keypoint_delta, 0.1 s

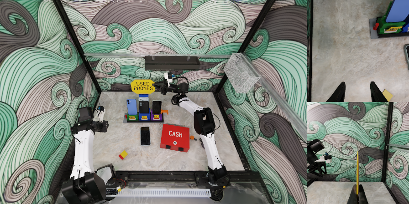R 8 560 612, -96 -27 -1, -1 -1 100, 3. L -303 701 385, 3 85 53, 100 0 -6, 40. Camera 894, 1 77 64, 100 -1 0

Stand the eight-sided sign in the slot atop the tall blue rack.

R499500499500500503500500494 L500500500504500500495500500
